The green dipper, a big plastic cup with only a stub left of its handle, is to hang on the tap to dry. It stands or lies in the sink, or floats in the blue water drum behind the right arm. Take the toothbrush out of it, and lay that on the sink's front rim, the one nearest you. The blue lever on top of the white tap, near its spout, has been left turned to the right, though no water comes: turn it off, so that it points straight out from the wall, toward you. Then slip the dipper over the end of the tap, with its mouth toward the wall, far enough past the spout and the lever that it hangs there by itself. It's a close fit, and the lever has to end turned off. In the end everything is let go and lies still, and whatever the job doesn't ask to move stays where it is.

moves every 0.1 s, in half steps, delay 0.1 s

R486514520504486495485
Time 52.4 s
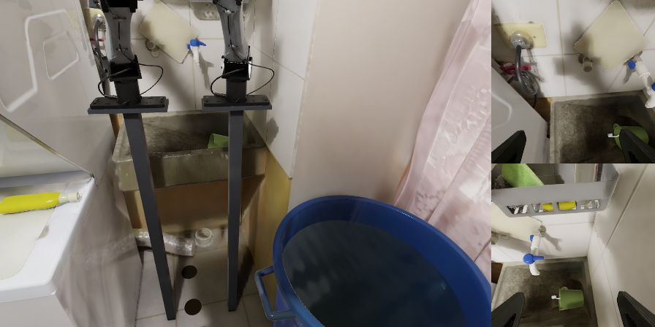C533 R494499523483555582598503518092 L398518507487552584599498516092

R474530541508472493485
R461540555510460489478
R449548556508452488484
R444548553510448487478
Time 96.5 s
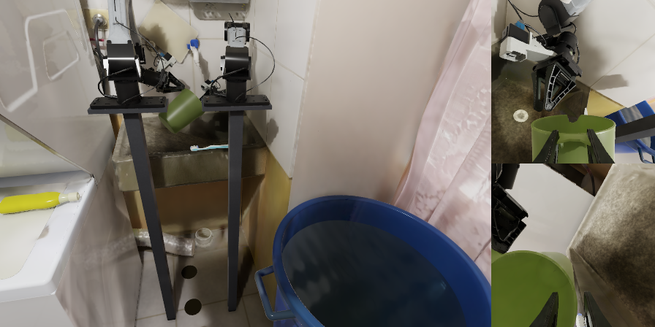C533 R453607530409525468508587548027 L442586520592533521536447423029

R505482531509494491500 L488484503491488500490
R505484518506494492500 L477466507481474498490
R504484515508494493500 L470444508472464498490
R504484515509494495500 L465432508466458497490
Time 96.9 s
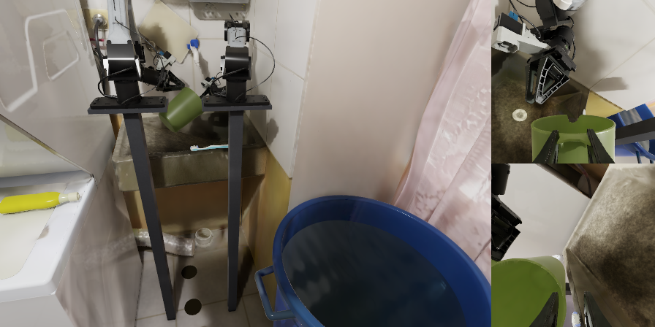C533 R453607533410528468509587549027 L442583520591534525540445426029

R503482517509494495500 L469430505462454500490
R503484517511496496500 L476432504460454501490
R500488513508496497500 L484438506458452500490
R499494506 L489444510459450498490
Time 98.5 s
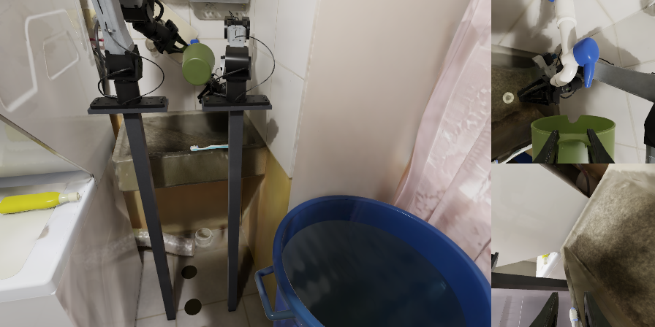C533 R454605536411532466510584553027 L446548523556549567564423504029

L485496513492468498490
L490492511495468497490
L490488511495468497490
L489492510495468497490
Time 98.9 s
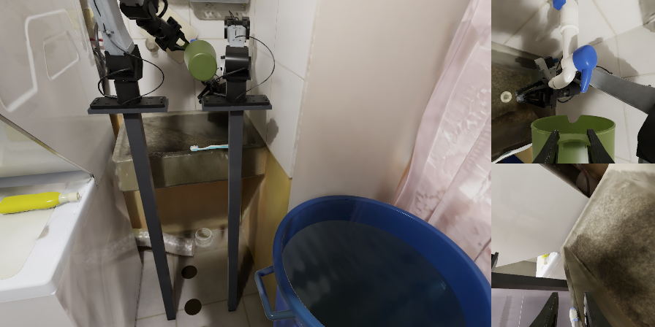C533 R454605536411532466510584553027 L447546523550550571561422513029

L483496512496474500490
L481498513499480502490
L481500513501484503490
L486498511503488504490
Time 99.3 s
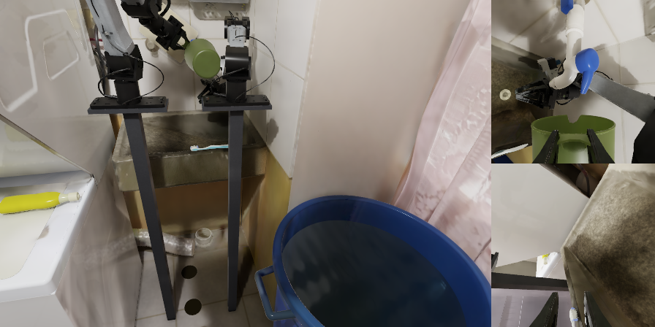C533 R454605536411532466510584553027 L447546523545552573558421520029

L487496509503490504490
L487496509503492504490
L489496508503494504490
L492496507
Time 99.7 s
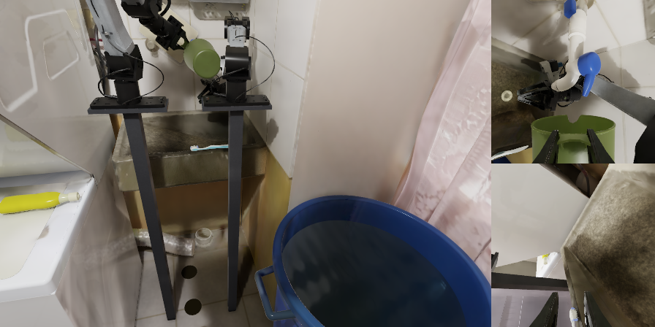C533 R454605536411532466510584553027 L446546524542552574558422522029

L495496506
L497496505
L498496504
hold
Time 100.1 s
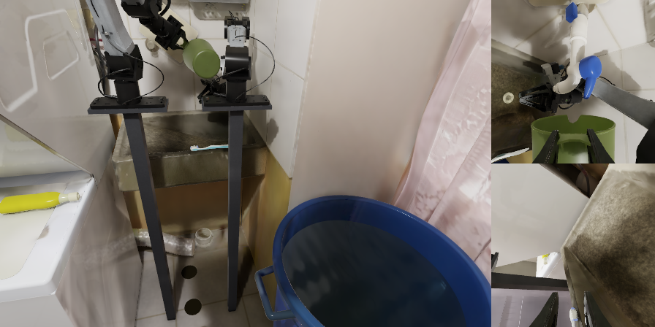C533 R454605536411532466510584553027 L446546524541552575559422522029

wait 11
L495498520500498500490
L490498540
L482500556499498497490
L475502561
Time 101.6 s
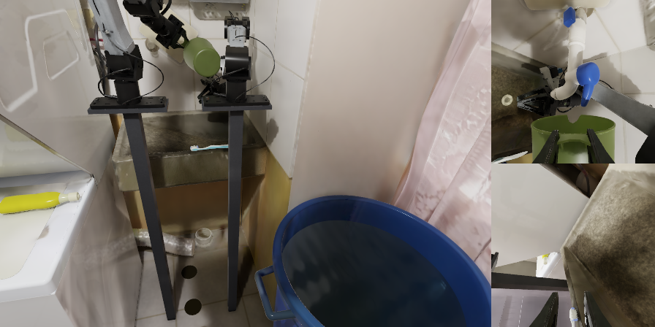C533 R454605536411532466510584553027 L445546528540552575558422523029

L475502561
L479502559501504498490
L480500557502504496490
L480502557
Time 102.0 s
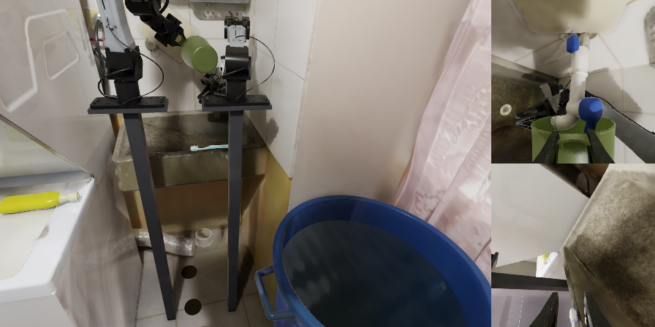C533 R454605536411532466510584553027 L440546539539552576557422525029

L480502552502504496490
L481504551502502496490
L480504546
L482504542502502496490
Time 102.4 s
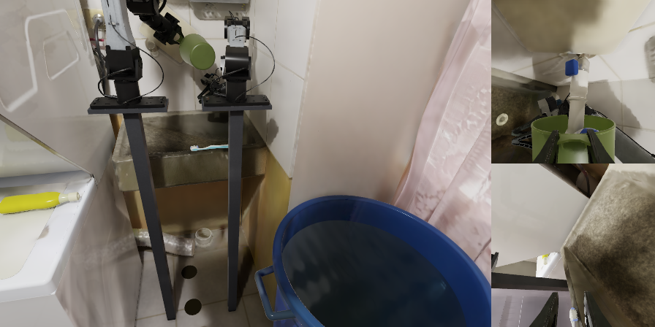C533 R454605536411532466510584553027 L437546549539551577556421525029

L486504529
L489504524
L490504522
L490504522502502496490
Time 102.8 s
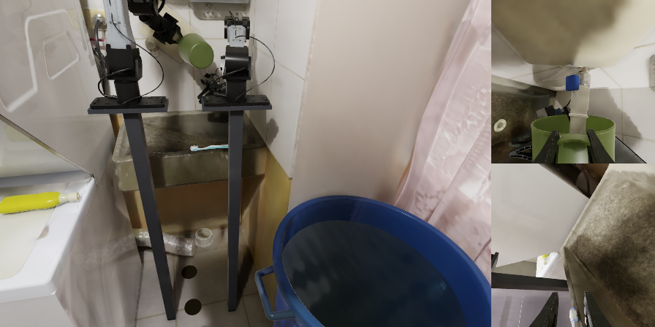C533 R454605536411532466510584553027 L435547555539550577555420525029

L490504517
L490504515
L490506515
L490508515
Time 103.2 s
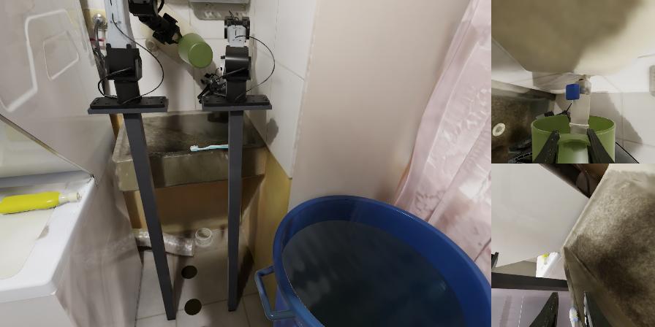C533 R454605536411532466510584553027 L433547558539550578554420524029

L491508514
L494508508
L496506503
L498506499
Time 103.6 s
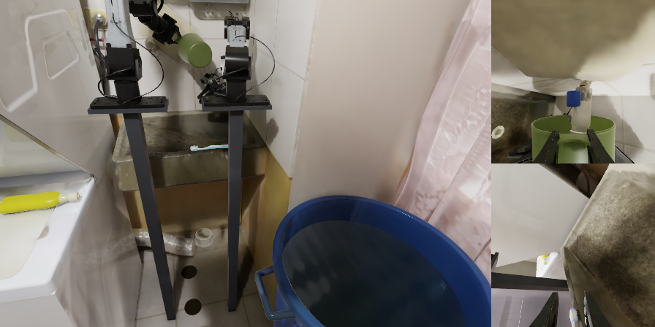C533 R454605536411532466510584553027 L432547560539549578554419524029

L496504498
L496504498
L496506498
L498506499
L500506500
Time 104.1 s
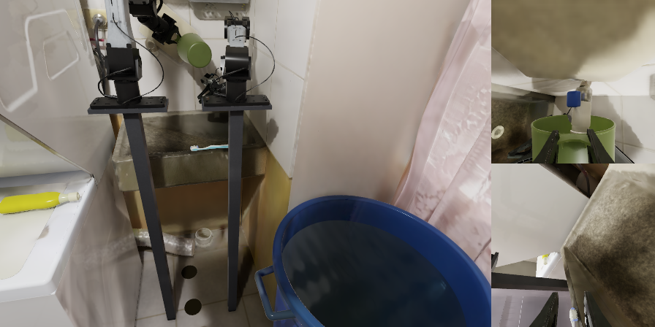C533 R454605536411532466510584553027 L432547560539549578554419524029

hold
hold
hold
hold
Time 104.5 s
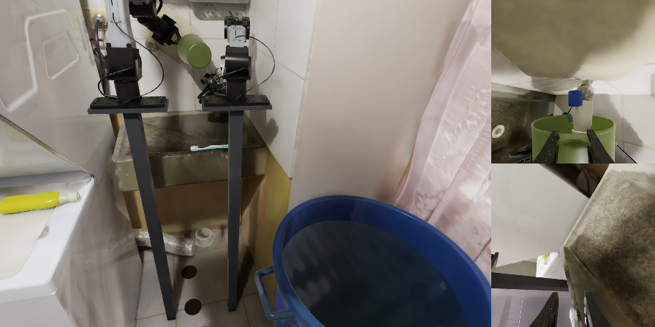C533 R454605536411532466510584553027 L432548560540549577554419524029

L500500500501498498516
L500500500501498498516
L499502497498498499513
L500506496
L500506496
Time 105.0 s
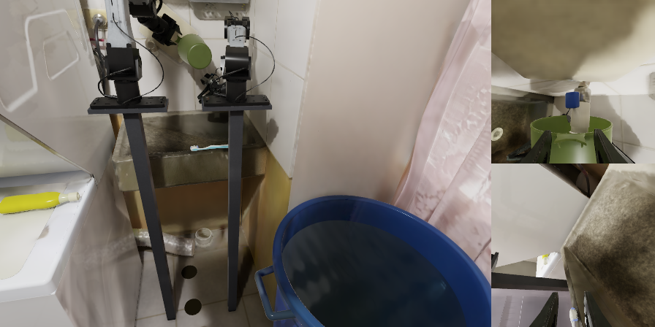C533 R454605536411532466510584553027 L432547560540548578554419522043

L500506496
L489494477
L478482457
L474470433
L479464417
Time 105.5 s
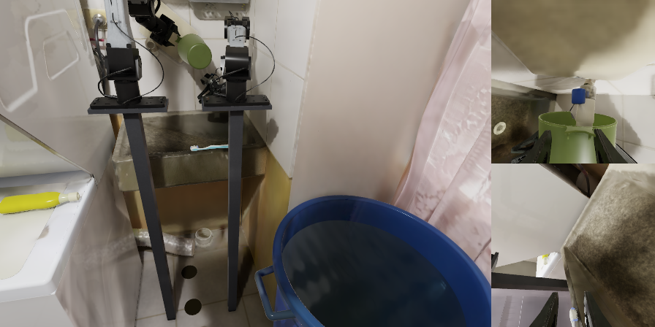C533 R454605536411532466510584553027 L430547557539550577552419526043

L489474420505506503500
L495488427504506502500
L497498437501506503500
L501500443501506503500
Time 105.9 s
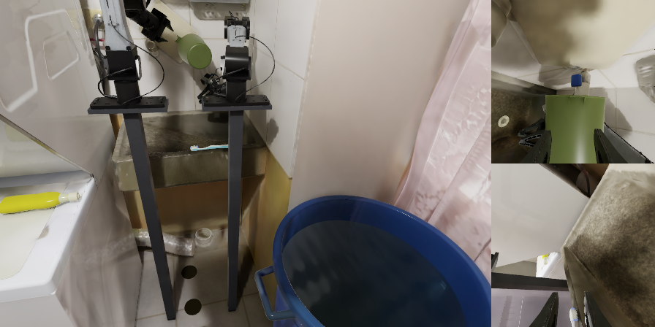C533 R454605536411532466510584553027 L426542546539548578551418525043

L500500453501506503500
L502500459501506503500
L502504463
L503504466
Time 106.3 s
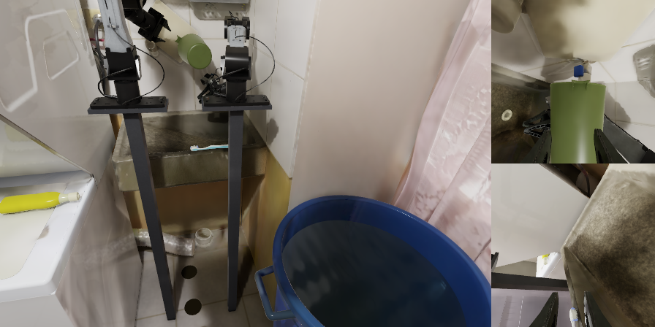C533 R454605536411532466510584553027 L426541540539549578551418525043

L502504468
L502504468
L503504470
L503506475
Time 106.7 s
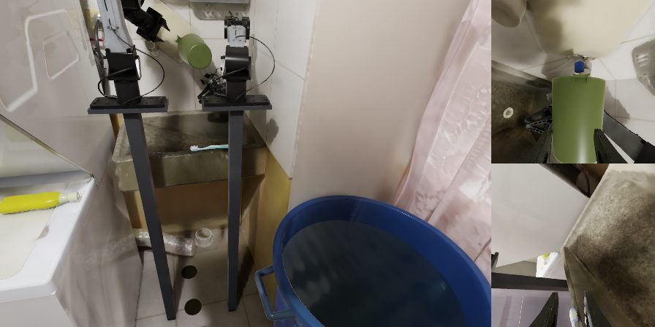C533 R454605536411532466510584553027 L425541537540549578552418525043

L505508480
L504508482
L503508484
L505508485
L505508485
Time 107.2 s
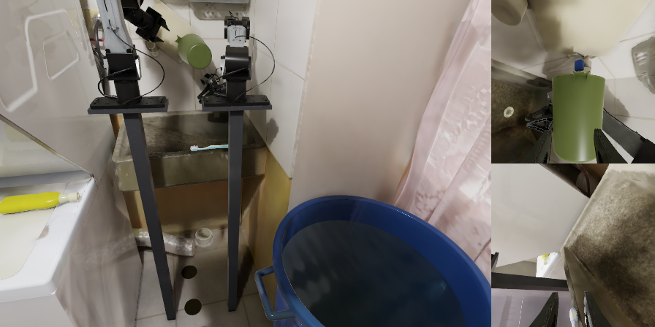C533 R454605536411532466510584553027 L425541536540548578552418525043

L503506488
L503502495
hold
hold
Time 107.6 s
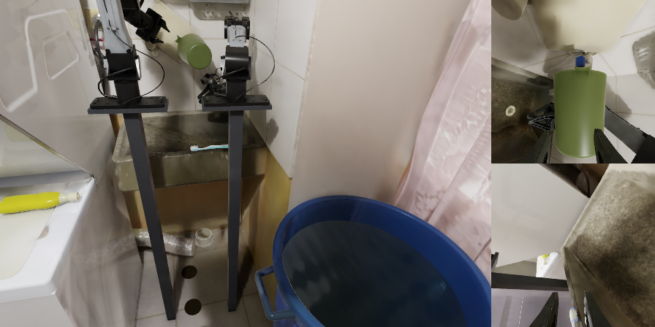C533 R454605536411532466510584553027 L426541535540549577553418524043

hold
hold
hold
hold
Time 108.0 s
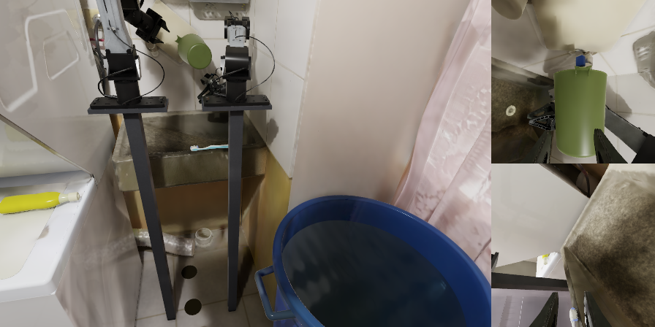C533 R454605536411532466510584553027 L426542534541549577553419523043

hold
hold
hold
hold
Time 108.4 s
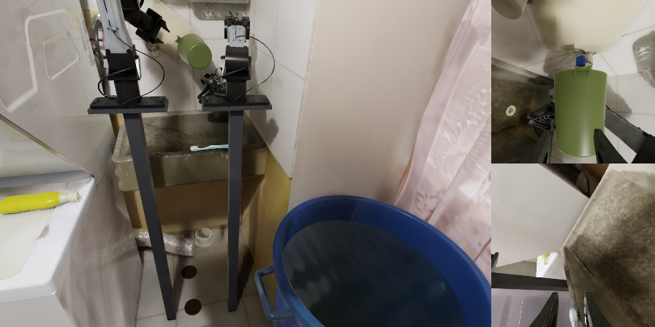C533 R454605536411532466510584553027 L426542534541549577553419523043

hold
hold
hold
hold
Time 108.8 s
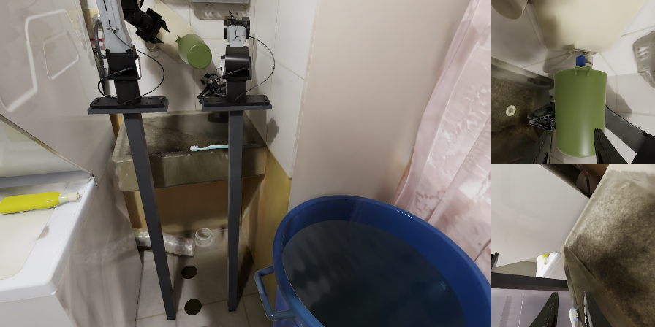C533 R454605536411532466510584553027 L426542534541549577553419523043

done
